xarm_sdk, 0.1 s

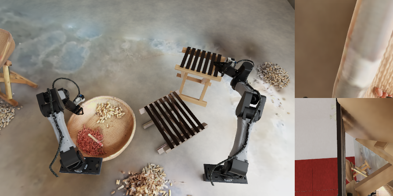R 659 -390 420, 62 78 -2, -6 2 -100, 5. L 404 584 89, 5 -16 -99, -44 -89 12, 75. Camera -98 31 1202, 51 2 -86, 5 -100 1
right.set_servo_cartesian([659.2, -390.0, 419.8, -91.3, 3.2, -38.5])
right.set_gripper_position(49)
left.set_servo_cartesian([404.0, 584.1, 89.2, 173.1, -6.6, -25.2])
left.set_gripper_position(680)

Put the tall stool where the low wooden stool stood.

right.set_servo_cartesian([662.0, -393.5, 415.5, -91.0, 1.9, -40.0])
right.set_gripper_position(0)
left.set_gripper_position(682)
